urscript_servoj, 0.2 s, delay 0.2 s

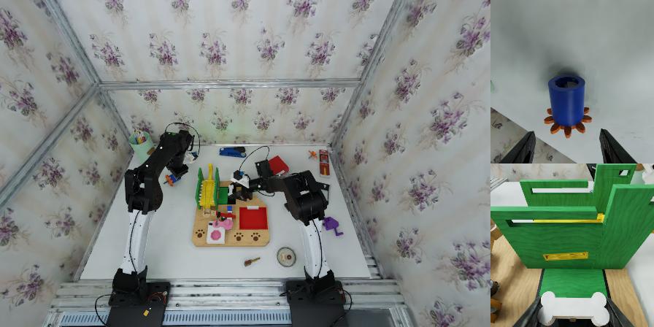R joints 20 129 75 4 -60 -45, 401 -4 60, 1 92 -39, 100 -1 -1, 56. L joints -11 144 135 -81 -21 34, 489 275 80, 7 36 -93, -69 -66 -30, 61. Camera -127 -60 887, 64 -1 -77, -1 -100 0
servoj([0.3510, 2.2459, 1.3100, 0.0616, -1.0462, -0.7864]) # right
rq_move(94) # right
servoj([-0.1838, 2.5175, 2.3564, -1.4122, -0.3685, 0.5882]) # left
rq_move(78) # left

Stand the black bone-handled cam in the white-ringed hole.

servoj([0.3504, 2.2610, 1.3075, 0.0621, -1.0475, -0.7855]) # right
rq_move(212) # right
rq_move(75) # left
